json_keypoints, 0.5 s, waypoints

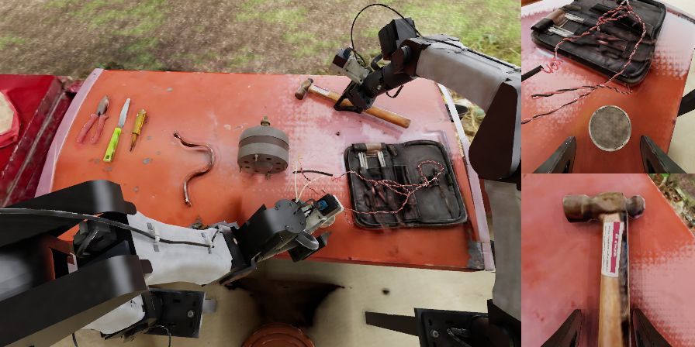R 538 -96 9, 20 55 -81, 88 -47 -10, 49. L 190 -21 24, 41 -71 -57, -86 -51 0, 59. Camera 33 71 575, 43 6 -90, 7 -100 -4
{"right": {"points": [513.8, -162.5, 105.8, 507.2, -80.2, 12.1, 568.0, -112.4, 5.1]}, "left": {"points": [140.1, 63.5, 92.6, 155.6, -41.2, 23.6, 224.2, -1.0, 23.8]}}

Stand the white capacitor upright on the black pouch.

{"right": {"points": [462.3, -222.7, 237.1, 485.8, -139.9, 146.5, 540.8, -182.5, 148.6]}, "left": {"points": [150.5, 44.9, 84.5, 165.8, -58.1, 12.7, 234.2, -17.4, 13.1]}}
